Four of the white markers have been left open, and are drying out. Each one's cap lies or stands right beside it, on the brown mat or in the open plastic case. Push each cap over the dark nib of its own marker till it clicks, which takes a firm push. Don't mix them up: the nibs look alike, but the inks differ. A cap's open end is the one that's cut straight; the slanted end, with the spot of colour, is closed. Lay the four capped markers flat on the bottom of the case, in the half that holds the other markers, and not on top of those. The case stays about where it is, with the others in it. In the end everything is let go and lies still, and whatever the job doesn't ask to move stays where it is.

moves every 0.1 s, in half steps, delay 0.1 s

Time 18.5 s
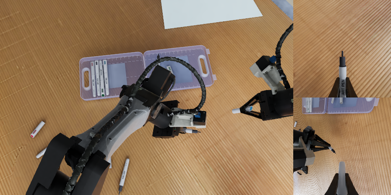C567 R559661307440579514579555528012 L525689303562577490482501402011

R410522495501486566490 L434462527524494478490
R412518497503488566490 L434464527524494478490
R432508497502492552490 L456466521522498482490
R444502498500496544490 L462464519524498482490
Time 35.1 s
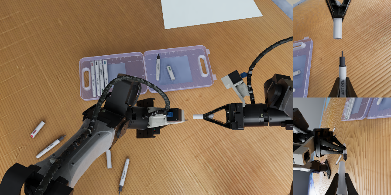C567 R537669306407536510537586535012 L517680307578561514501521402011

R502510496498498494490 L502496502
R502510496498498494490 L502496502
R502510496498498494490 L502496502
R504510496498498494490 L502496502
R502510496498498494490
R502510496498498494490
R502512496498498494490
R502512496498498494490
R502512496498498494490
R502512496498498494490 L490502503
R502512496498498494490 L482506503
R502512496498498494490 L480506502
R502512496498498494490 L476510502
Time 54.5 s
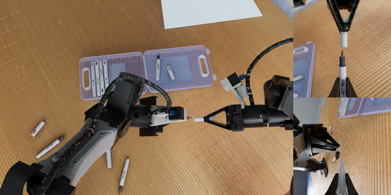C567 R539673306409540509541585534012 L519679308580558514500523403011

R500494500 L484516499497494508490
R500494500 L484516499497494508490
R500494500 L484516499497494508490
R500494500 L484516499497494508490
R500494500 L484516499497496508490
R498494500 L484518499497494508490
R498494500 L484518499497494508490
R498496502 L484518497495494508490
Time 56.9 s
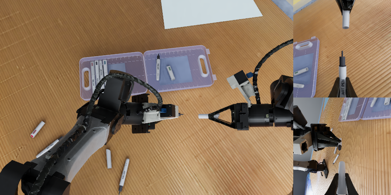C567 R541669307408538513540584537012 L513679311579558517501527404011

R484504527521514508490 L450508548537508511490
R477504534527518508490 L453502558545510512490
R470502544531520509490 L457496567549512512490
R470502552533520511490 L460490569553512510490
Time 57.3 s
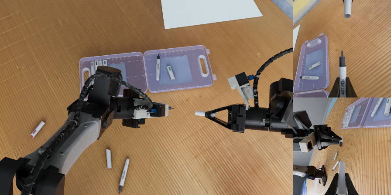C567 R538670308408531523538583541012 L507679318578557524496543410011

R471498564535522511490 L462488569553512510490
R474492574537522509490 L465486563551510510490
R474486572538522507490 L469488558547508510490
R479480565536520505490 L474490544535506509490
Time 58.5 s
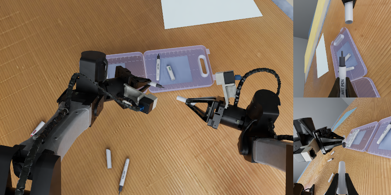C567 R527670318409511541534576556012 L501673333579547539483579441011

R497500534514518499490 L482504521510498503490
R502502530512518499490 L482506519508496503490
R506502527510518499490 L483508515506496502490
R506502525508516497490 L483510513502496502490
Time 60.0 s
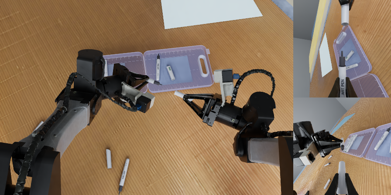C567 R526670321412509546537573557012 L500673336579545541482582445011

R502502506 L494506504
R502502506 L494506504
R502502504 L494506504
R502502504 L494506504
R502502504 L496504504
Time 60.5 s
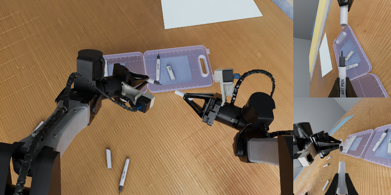C567 R526671322413509548539572557012 L500673336579545541482582446011

R502502504 L496504502
R502502504 L498504502
R502504504
hold
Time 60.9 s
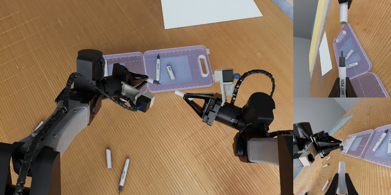C567 R526671322413509548539572557012 L500673336578546542481582446011

hold
hold
hold
hold
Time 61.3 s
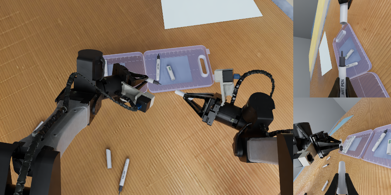C567 R526671322413509548539572557012 L499674336578546543481582445011

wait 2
R500498500 L504500496
R500496500 L508500495500502500490
R498496498 L513500493
R498496498 L517500491500504498490
R498496498 L515500491
R500496498 L513500491
R500496498 L513500491
R500496498 L511502491
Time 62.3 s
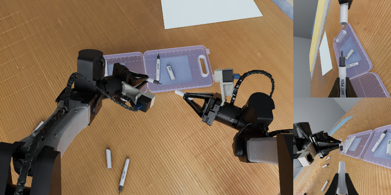C567 R526671322413509549540572558012 L500674337578546543481582446011

R500496498 L511502491
R500496498 L511502491
R500496498 L511502491
L509502491
L507504493
L502504494
L502502496
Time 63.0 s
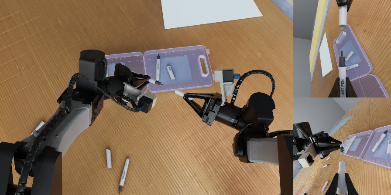C567 R526671322413509549540571558012 L501674336578546542481582447011

L500502496
L500502494
L500502496
L500502496
L500502494
L500502496
L500502496
L500502496
L500502496
L500502496
L500502494
L500502496
L500500496
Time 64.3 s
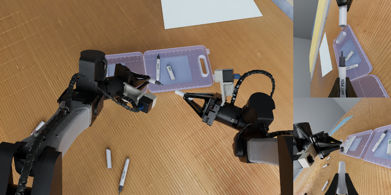C567 R526671322413509549540572557012 L501674336578546542481582446011

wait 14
L506500498500502500490
L510500495
L515500493500504502490
L517500491
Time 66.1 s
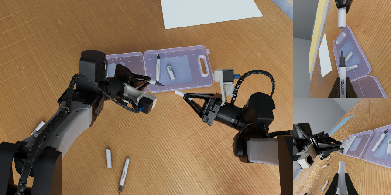C567 R526671322413509549540572557012 L502674335579546541481582446011

L517498493500504500490
L514498495
L512498497502504500490
L512498497
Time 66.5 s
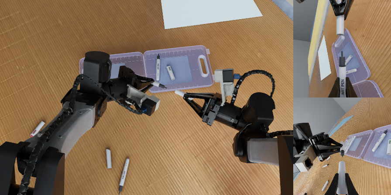C567 R526671322413509549540572557012 L504674334580546539480581445011

L512496497
L514496495
L514496495
L512496495
L510498495
L506500496
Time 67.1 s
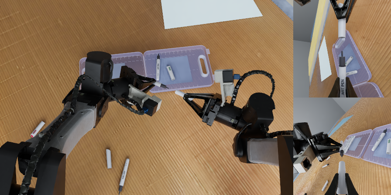C567 R526671322413509549540572557012 L505674334580545539480582446011

L504500498
hold
hold
hold
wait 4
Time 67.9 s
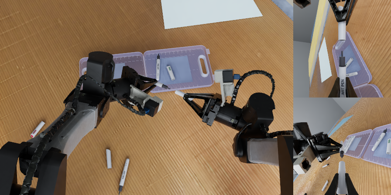C567 R526671322413509549540572557012 L506674333580545538480582446011

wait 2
R494498506 L500500498
R487498509 L504500496
R479500512 L509500493
R472500518 L513500491
R470502520 L511502493
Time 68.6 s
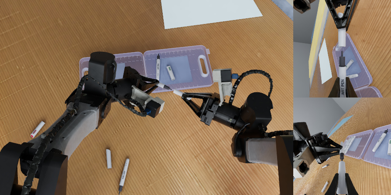C567 R524671323413509549540572557012 L507673332581545537479582447011

R472504522 L508504497
R474504520 L519502489
R476502520 L529500484
R474502518 L540498479
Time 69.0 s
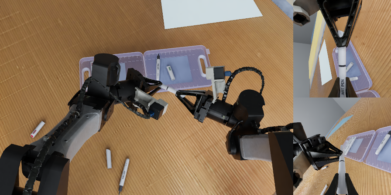C567 R521671325413509549540572557012 L509673331581545538479582447011

R470502520 L554498472
R472502518 L555498470
R475502516 L553498470496508498490
R477500512 L553496466494514494490
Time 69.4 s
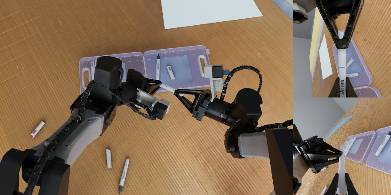C567 R520672326413510549540572557012 L509674332576547545480582447011

R477498510 L553494464493516493490
R483498507 L543494469493516491490
R488498503 L532496474493516491490
R490498501 L526496478493516491490
R492496501 L522498482493516491490
R492496501 L522496480495518492490
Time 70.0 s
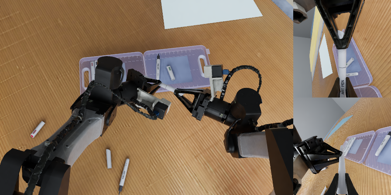C567 R520672326414510549540572556012 L509674332575548545480582447011

R494496500 L517498483495518492490
R496496498 L513498487495516492490
R500496496 L509498489495516492490
R502498496 L505500492495516492490
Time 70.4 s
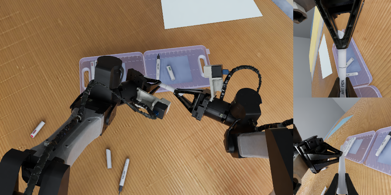C567 R520672326413509549540572557012 L508674332575548545479582447011

R504498496 L505500492495516492490
R504500496 L507502491495516492490
R502500494 L507502489495516492490
R500500494 L507502489495514492490
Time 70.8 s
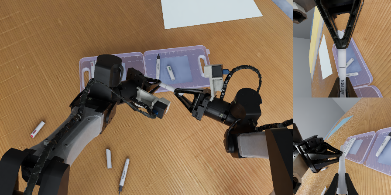C567 R520671326414509549540572557012 L508673333576548544479582447011

R500500494 L507502489495514492490
R500500494 L507502489495514492490
R500500494 L507502489495514492490
R500500494 L507502489495514492490
R500502494 L507502491495514492490
R500502494 L507504491495514492490
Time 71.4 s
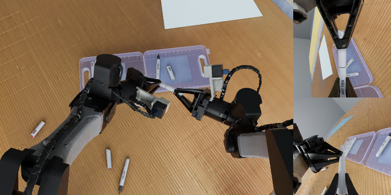C567 R520671326413509549540572557012 L508673333576548543479582447011

R500502494 L507504489494512494490
R500502494 L507504489494510494490
R500502494 L507504489496510494490
R500500494 L507502491496510494490
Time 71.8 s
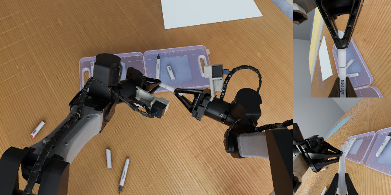C567 R520671326414509549540572557012 L508673333577548542478582447011

R500500496 L507502491496510494490
R500500496500498500521 L507502491496510494490
R500500496500498500521 L507502491496510494490
R500502496500498500517 L507502493496508494490
R500506498
R502508498 L497498510
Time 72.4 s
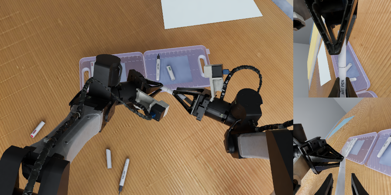C567 R519670326413508549539571559031 L510674330581547536478581446011

R502508498 L495500512
R517508491 L495500514
R531508484 L495500514
R546514476490506495500 L489502517494488502490
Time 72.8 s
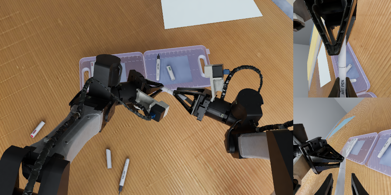C567 R520670325413508549539571559031 L510673329581546535478581446011

R551524470485510493500 L482504519486482501490
R539538483473514484500 L474504526476470500490
R528554498464520475500 L465500533468460499490
R515566519456522468500 L459498539466452499490
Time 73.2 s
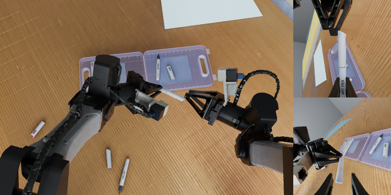C567 R528668322416511553545570556031 L509675329580549535480576438011

R509572539453524462500 L455496541464448501490
R500572550453522456500 L453494540464446501490
R496574550452520452500 L450490542464444501490
R496572550452518448500 L448488542466444499490
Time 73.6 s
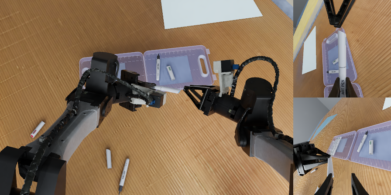C567 R528671330425531558561567542031 L505676332573556538493562422011

R498578550452516446500 L447488540466442499490
R496584546450514444500 L445488540466442499490
R497586540450510442500 L445488540468440499490
R497580534453506440500 L445488540470440500490
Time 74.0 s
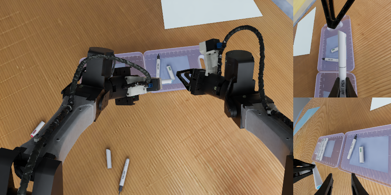C567 R524673342438554557577556531031 L499676335565563542512546412011

R500574530455504440500 L443492538470440500490
R502572520455500438500 L443492538470438500490
R505570512455498438500 L441494539470438502490
R508568503455496436500 L441498537472436502490
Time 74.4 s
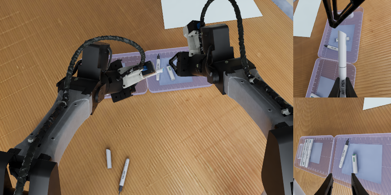C567 R520676353454573550589539524031 L493674338556570545533531411011

R512566495457492436500 L441506535472436502490
R515564485457490436500 L441510533472434502490
R520562478457488436500 L441508535474434502490
R523562468458488443500 L441506535478434502490
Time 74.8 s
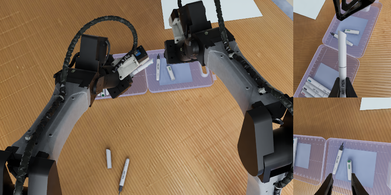C567 R517677360472587541595519525031 L488674341545576546555517418011

R527560460460488449500 L441504535480434502490
R530564454465492461500 L441506533480432502490
R527566458470496472500 L443506534482432503490
R521564464476498480500 L443508532484430503490
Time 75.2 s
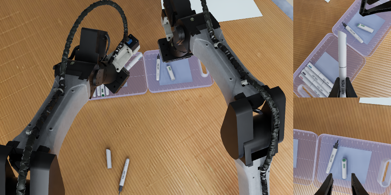C567 R518680360485593532596505529031 L484675344536581546572507431011

R514560471481498484500 L445508530486430503490
R512558475483500487500 L447510530488430503490
R512558475483500487500 L449510530490430505490
R510552477483500487500 L454512528492430505490
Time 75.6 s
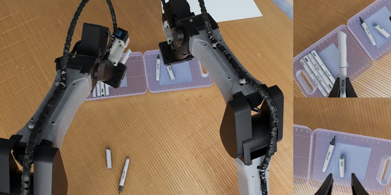C567 R519683359488595529596503529031 L478677346523587544590499456011

R508550477485500489500 L456512527494428506490
R508548477485500489500 L460514523496428506490
R508548477485500489500 L466516521497428508490
R508544477485500489500 L472514520499436508490
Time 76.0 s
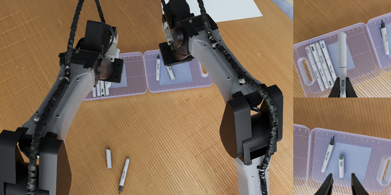C567 R520683359489595529596502529031 L474680348511590542599496484011

R508544477485498489500 L474512518503440510490
R506544476485498489500 L474512518505456510490
R506544476485500489500 L474510518507468511490
R506544476485500489500 L476506520509478511490
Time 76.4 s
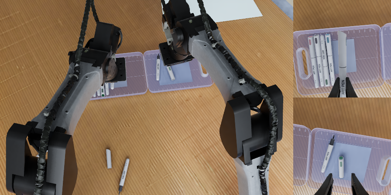C567 R520683359489595529596502529031 L474684348502592540600496505011

R506544476485500489500 L478506520509482511490
R508544477485500491500 L480510519509486511490
R508544477485500491500 L480514519509488511490
R508544477485500491500 L481516517509488511490
